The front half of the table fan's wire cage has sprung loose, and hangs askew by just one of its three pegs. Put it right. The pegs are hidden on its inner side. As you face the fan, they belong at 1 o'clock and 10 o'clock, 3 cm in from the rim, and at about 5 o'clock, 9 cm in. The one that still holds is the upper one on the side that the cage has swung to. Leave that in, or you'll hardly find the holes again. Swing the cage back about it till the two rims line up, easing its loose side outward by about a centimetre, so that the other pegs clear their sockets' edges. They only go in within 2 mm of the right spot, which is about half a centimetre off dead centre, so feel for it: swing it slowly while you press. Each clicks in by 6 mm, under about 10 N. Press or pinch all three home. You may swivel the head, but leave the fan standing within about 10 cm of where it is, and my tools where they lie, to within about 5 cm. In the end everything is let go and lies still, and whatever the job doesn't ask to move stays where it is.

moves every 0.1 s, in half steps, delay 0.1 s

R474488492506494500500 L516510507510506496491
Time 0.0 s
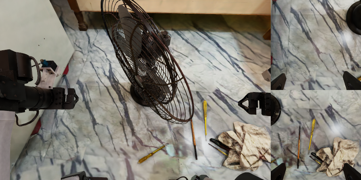C558 R598604296496589546600506497095 L429601305506588546600495498095

R447476482513486498500 L530522512517514491491
R430466477517482500500 L540526516522518488494
R413452474524476498500 L548516522531522485490
R405448477525474500500 L553508529538526484490
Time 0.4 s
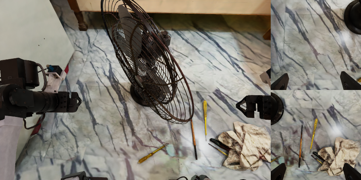C558 R594602294496587549600505500095 L432607306510587549599491494084

R409460478521474501500 L551506530537526485495
R408462477520474503494 L554506533538528484490
R406464476518474504494 L556504535539528485490
R409466476517474505500 L553506532538528484495
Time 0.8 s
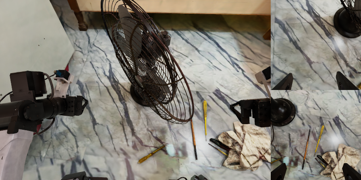C558 R583595291494582557600501510093 L437611308520580557598486485072

R406466473520474505500 L556502532539528485490
R405466471520474505500 L556500535541528484490
R409468473517474505500 L554498530539528485495
R409464473517474505495 L556498532541528484490
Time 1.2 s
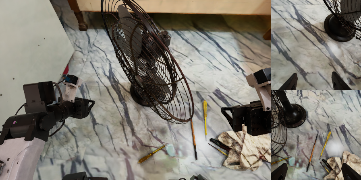C558 R569589288487575565597497523090 L445618311534569564594481471057

R411464471518476507495 L558496532545528482490
R419466474516480507500 L554494528541526484495
R422464471517482505500 L560496530545528482490
R426464473517484505500 L564494535551532480490
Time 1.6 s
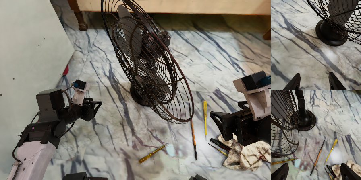C558 R556584284478570568593494536085 L452624314545557569589480458046

R438466478517488505500 L573502534553536477485
R449466481517492503500 L574502536555536475491
R457468486514496503500 L574496539558536475486
R460470489514498503500 L574490539561536475490
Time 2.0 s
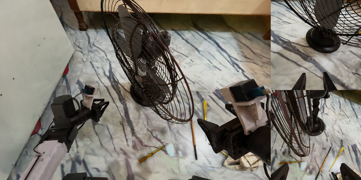C558 R544579279468564570588492547085 L461632318560540569579480443027

R466470492514500503495 L574484536563536475485
R470466490517504503495 L571478533563536475490
R487470496516508501500 L553462521556528480495
R493470501516512504500 L544452515554524482490
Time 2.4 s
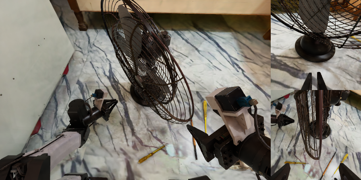C558 R534577275461561569582489556081 L471640323574522564568482429010

R500472506516514504500 L540450508552522484490
R493470501516510504500 L541470507544522484500
R496470501514510505500 L535480504535520487500
R500472503513512507500 L524466501530514490500
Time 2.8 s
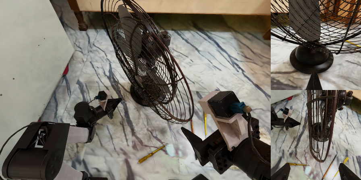C558 R531575274460560570581486558081 L477641326580506560560489421000

R501470504513512507500 L516456498527510493500
R497468503513508507500 L508462497520506497500
R496468504513508507500 L508478497511506497500
R496470504513508507500 L507486499507506499500
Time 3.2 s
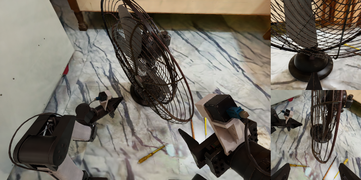C558 R529574273460558571580484558081 L478638326582498557557495418000

R496472504510508507500 L507490499504504499500
R500474506510510507500 L506494500
R506478508507510507500 L504500499
R510482507506510506500
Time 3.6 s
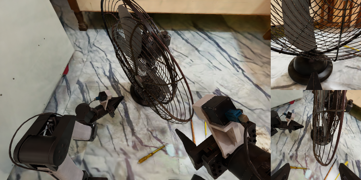C558 R527572273459556572579483558081 L479636326583496556556497417000

R509484506506508506500
R507484504506506506500
R507484504504506507500
R506486503504506507500
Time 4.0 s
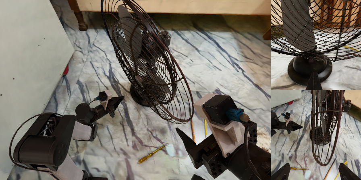C558 R527572273460555573581483557081 L479636326583496555555497417000

R503488503503502506500
R501490501
R500492500
R496496499
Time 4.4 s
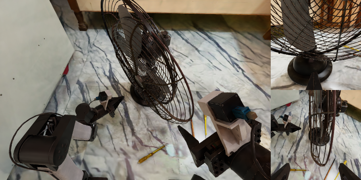C558 R528571274461553575582484554081 L479636325583496555555497417000

R494500497
R496502499
R499504499
R499504499
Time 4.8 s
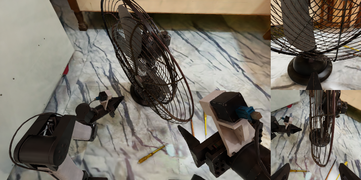C558 R528570274460553575582485555081 L479636325583496555555497417000

hold
hold
R497512517507496504494
R493520533511492511494
